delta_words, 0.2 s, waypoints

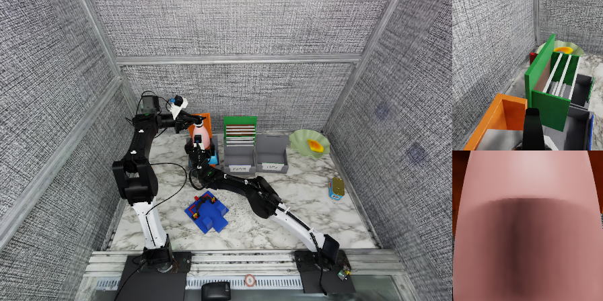R -136 670 654, -2 -7 100, 100 3 2, 92. L -148 528 648, 90 23 36, 35 6 -93, 13. Camera 856, -1 75 66, 100 2 0

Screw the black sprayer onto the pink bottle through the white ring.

R down 4 away 5 tipright 1 open 1 L left 5 down 15 away 3 tipnear 4 ccw 2 tipleft 2 close 13
